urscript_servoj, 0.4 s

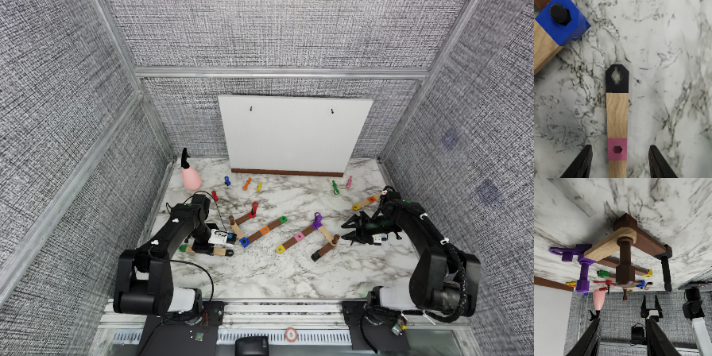R joints -12 81 54 -63 -45 90, 244 -232 125, 14 69 -71, -98 20 0, 40. L joints -3 81 50 -60 11 92, 212 264 65, -3 -18 -98, -99 10 1, 50. Camera -124 59 886, 64 0 -77, 0 -100 0
servoj([-0.2018, 1.4189, 0.9372, -1.1028, -0.7875, 1.5659]) # right
rq_move(145) # right
servoj([-0.0536, 1.4058, 0.8666, -1.0413, 0.1865, 1.6080]) # left
rq_move(119) # left

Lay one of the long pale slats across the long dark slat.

servoj([-0.0527, 1.4065, 0.8713, -1.0351, 0.2086, 1.6145]) # left
